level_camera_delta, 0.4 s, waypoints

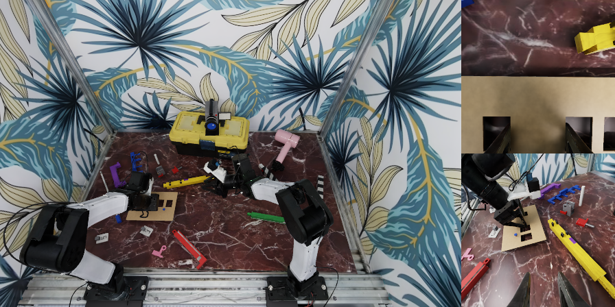R -86 773 450, -91 39 11, 19 17 97, 26. L -323 878 418, 0 92 38, 100 0 0, 52. Camera 898, 1 79 62, 100 -2 0

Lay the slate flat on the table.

R499501498499500499503 L501504500501501500489
